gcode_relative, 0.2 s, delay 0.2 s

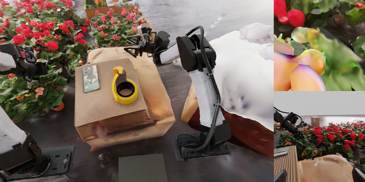R 528 -38 382, 22 97 9, 97 -22 -1, 91. L 494 465 241, 67 6 -74, 11 -99 2, 63. Camera -77 -1 790, 57 -11 -82, -11 -99 5

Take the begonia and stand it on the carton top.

T1 G91 G1 X0.0 Y0.0 Z0.0 A0.0 B0.0 C0.0 S91.8
T2 G91 G1 X9.3 Y-0.5 Z32.2 A0.7 B-2.9 C-1.8 S58.2
